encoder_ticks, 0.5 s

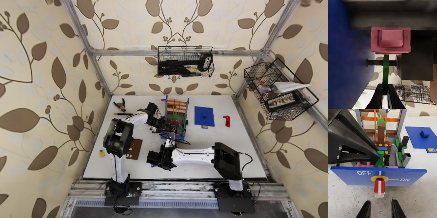R joints 77 116 82 -52 59 83, 232 33 117, 84 -17 -51, -18 -98 3, 26. L joints -21 111 75 -37 58 -109, 323 34 119, -15 -85 -50, 98 -18 0, 8. Camera -127 70 889, 63 1 -78, 1 -100 -1
2919,3368,2978,1454,2722,2993,26,1811,3312,2897,1631,2708,806,8

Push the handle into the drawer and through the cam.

2919,3368,2978,1454,2722,2993,26,1817,3314,2912,1615,2714,818,17
